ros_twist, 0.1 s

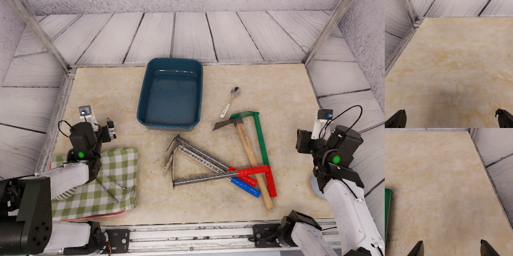R 309 -408 135, 79 -18 -58, -16 -98 9, 56. L 398 347 85, 87 23 -43, 20 -97 -11, 93. Camera 0 5 796, 46 -2 -89, -3 -100 1

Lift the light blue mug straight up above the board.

right_twist: {linear: {x: -0.128, y: -0.045, z: -0.003}, angular: {x: 0.06, y: 0.16, z: 0.08}}
right_gripper: {position: 0.049}
left_twist: {linear: {x: 0.000, y: 0.000, z: 0.000}, angular: {x: 0.00, y: 0.00, z: 0.00}}
left_gripper: {position: 0.093}
